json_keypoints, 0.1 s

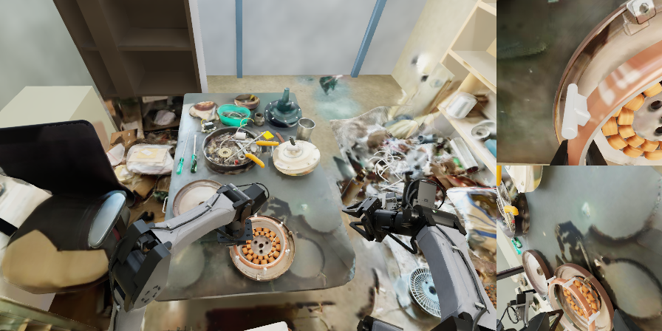R 299 -310 187, 53 46 -72, -55 -46 -70, 51. L 278 32 74, -2 2 -100, 7 -100 -2, 13. Camera -43 16 825, 65 -4 -76, -4 -100 2
{"right": {"points": [235.1, -365.0, 272.4, 318.2, -294.0, 211.4, 279.1, -326.6, 161.7]}, "left": {"points": [279.5, 30.0, 194.3, 278.8, 15.5, 74.1, 276.5, 48.4, 74.7]}}

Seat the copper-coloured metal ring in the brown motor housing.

{"right": {"points": [235.1, -364.9, 272.6, 318.2, -293.8, 211.7, 279.2, -326.3, 162.0]}, "left": {"points": [277.5, 26.9, 181.0, 275.2, 19.9, 60.8, 273.8, 39.9, 61.3]}}
